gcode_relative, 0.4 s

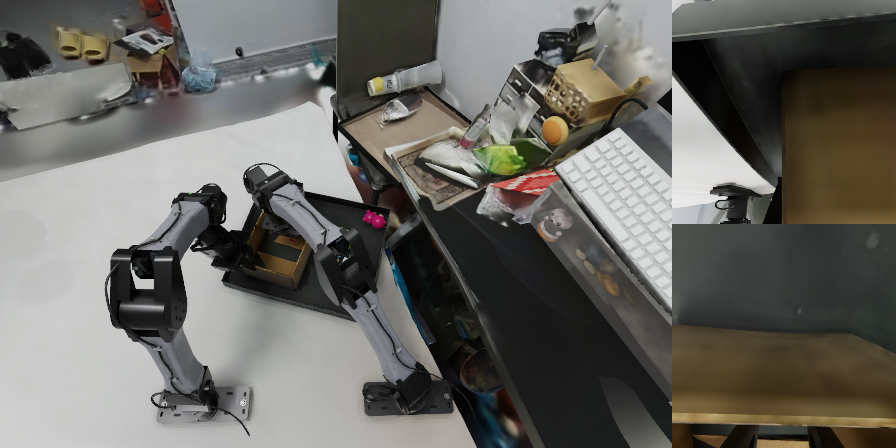R 418 43 55, 16 -12 -98, -28 -96 7, 35. L 309 138 75, -15 -46 -87, 93 -37 3, 3. Camera -85 -50 945, 51 -3 -86, -3 -100 2

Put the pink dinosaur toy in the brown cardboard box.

T1 G91 G1 X10.4 Y-20.6 Z55.3 A-2.0 B-4.6 C15.9 S52.7
T2 G91 G1 X0.0 Y0.0 Z0.0 A0.0 B0.0 C0.0 S0.0
